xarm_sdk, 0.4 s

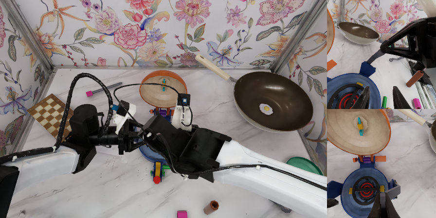R 298 -47 197, 77 -7 -63, -10 -100 -1, 6. L 288 45 168, 10 -99 -11, -93 -13 35, 35. Camera 8 8 696, 58 -1 -81, 0 -100 1
right.set_servo_cartesian([297.7, -46.6, 197.2, -179.1, -50.9, -6.3])
right.set_gripper_position(54)
left.set_servo_cartesian([287.8, 45.1, 168.2, 107.6, -68.3, -10.7])
left.set_gripper_position(314)

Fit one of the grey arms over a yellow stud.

right.set_servo_cartesian([263.2, -43.8, 174.0, -173.1, -55.7, -11.3])
right.set_gripper_position(41)
left.set_servo_cartesian([287.8, 45.1, 168.2, 107.6, -68.2, -10.8])
left.set_gripper_position(321)
